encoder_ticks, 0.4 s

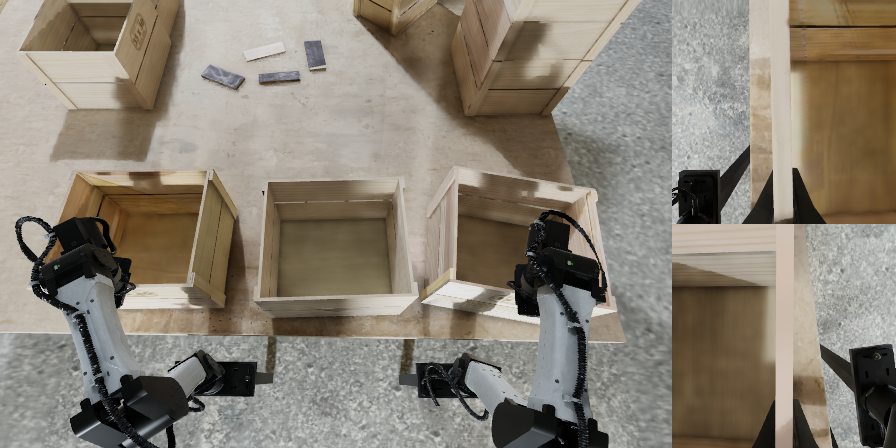R joints -17 69 71 -86 21 81, 164 -424 205, -2 -38 -93, -99 14 -4, 8. L joints 33 73 72 -74 -20 -54, 178 496 204, 2 42 -91, 100 0 2, 8. Camera 3 2 952, 41 0 -91, 1 -100 0
1855,2830,2851,1068,2290,2965,8,2427,2878,2867,1211,1820,1430,8

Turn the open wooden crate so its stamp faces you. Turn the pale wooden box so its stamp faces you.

1855,2862,2840,1082,2347,2950,0,2427,2891,2854,1232,1794,1440,0
